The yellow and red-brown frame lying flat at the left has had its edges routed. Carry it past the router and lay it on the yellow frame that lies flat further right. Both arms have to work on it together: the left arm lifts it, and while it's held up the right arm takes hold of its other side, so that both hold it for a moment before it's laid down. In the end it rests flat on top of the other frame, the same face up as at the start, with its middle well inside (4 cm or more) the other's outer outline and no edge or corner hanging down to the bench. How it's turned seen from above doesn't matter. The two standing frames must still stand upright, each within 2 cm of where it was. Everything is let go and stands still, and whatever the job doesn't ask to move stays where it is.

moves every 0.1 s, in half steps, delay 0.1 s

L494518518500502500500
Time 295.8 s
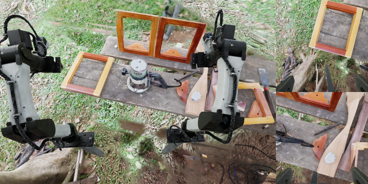C563 R577654368499588547600499505094 L399654362496588548600502504094

L487536535500506500500
L478566568498510500494
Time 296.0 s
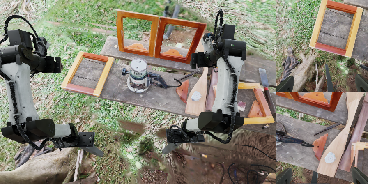C563 R577654368499588547600499505094 L399655362496588547600502504094

L469584596502514500494
L467594615504518499493
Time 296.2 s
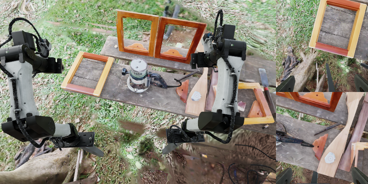C563 R577654368499588547600499505094 L397662366497590544600503502090

L469592621508520498500
L473586622512522498495
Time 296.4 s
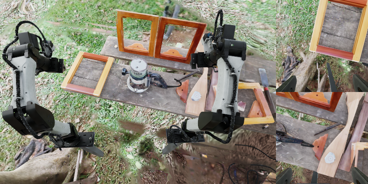C563 R577654368499588547600499505094 L394673375499591540600502498085

L475588622514522497500
L478594617514522497495
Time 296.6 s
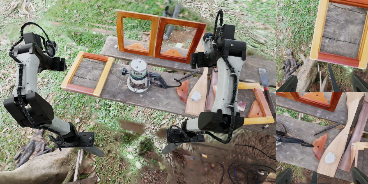C563 R577654368499588547600499505094 L392681383501592540600502494083

L480598617512522498500
L486596607512522498495
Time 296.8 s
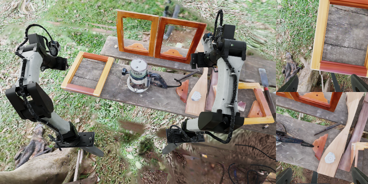C563 R577654368499588547600499505094 L390688389502592540600501491080

L491592600511522496500
L496576587511520496495
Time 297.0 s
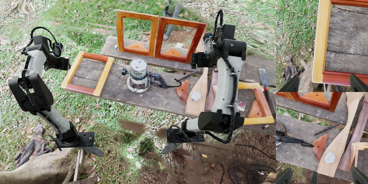C563 R577654368499588547600499505094 L389700397505592539599501486077

L502564575511518496500
L505540562514514497495
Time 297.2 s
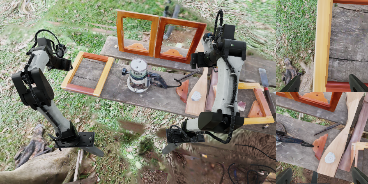C563 R577654368499588547600499505094 L388706400507592538599500483075

L507520554514512497500
L505502544514508497500
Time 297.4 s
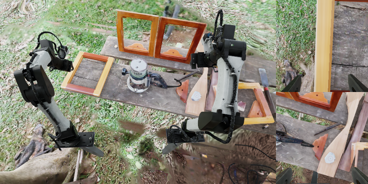C563 R577654368499588547600499505094 L388711404507592539598500481071

L507496533512508498500
L508492529509506496500
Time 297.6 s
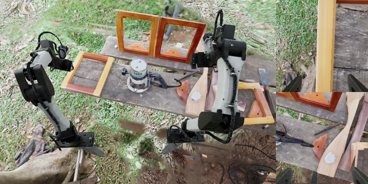C563 R577654368499588547600499505094 L387711404507592539598501481071

L509492525509506496500
L511492522507506496500
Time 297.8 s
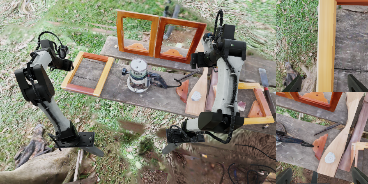C563 R577654368499588547600499505094 L387711405507591540598501481071

L511492522507506494500
L510494520505506497500
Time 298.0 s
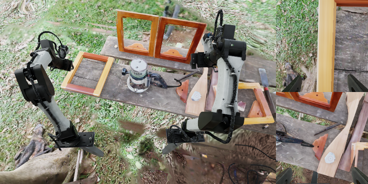C563 R577654368499588547600499505094 L387711406507591541598501481071

L509496514503504497500
L508498507
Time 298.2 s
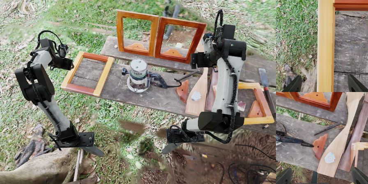C563 R577654368499588547600499505094 L388710407509590542598500479071

L504500501
hold
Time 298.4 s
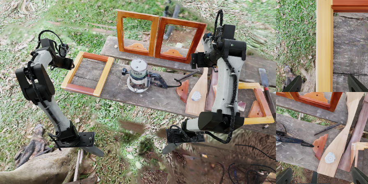C563 R577654368499588547600499505094 L389710408510590543598500479071

hold
hold
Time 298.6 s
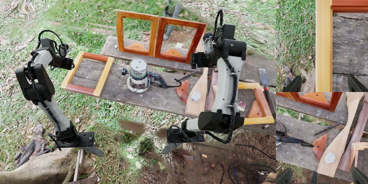C563 R577654368499588547600499505094 L389710408510590543598500478071

L502526508
L503546516
L506560519
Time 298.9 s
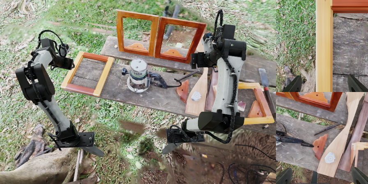C563 R577654368499588547600499505094 L389711409510590543598500478071

L507560515
L504552509
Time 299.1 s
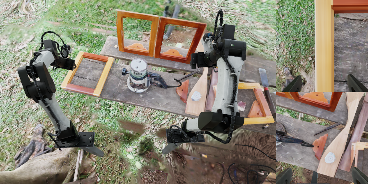C563 R577654368499588547600499505094 L389716411510590543597500477071

L503544503
L502542498
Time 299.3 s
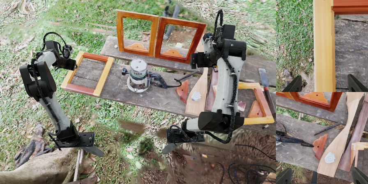C563 R577654368499588547600499505094 L390718413510589544597501476071

L503542493
L502540491496496499500
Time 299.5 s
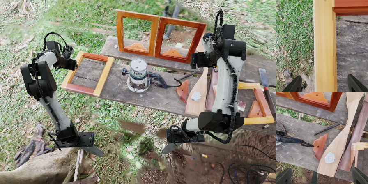C563 R577654368499588547600499505094 L390720414510589545597501476071

L502540489494496499500
L502540489494496499500
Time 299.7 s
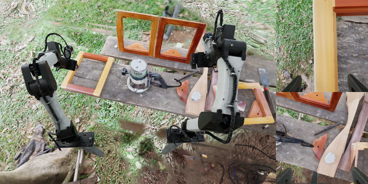C563 R577654368499588547600499505094 L390721415510589545597501476071

L502540489493496497500
L503532487494496499500
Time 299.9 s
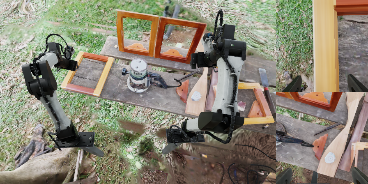C563 R577654368499588547600499505094 L390723415510589545597501476071

L503526485494496499500
L503520483494496499500
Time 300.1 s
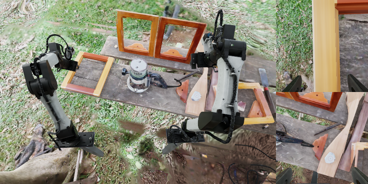C563 R577654368499588547600499505094 L390724416510589545597501476071

L502520481493496497500
L500520482493494497500
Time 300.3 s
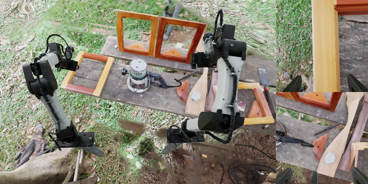C563 R577654368499588547600499505094 L390724416510589545597501475071

L500522482493494497500
L501518484494496499500
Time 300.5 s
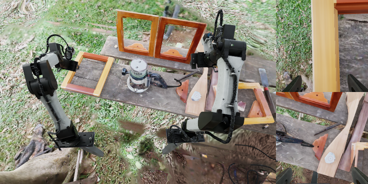C563 R577654368499588547600499505094 L390725415511589544597501476071

L500510490496496499500
L497504495
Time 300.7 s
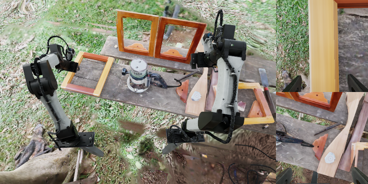C563 R577654368499588547600499505094 L391726414511590543597500476071

L497502497
L497502497
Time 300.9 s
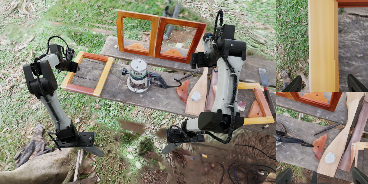C563 R577654368499588547600499505094 L391726414511590543597499477071

hold
hold
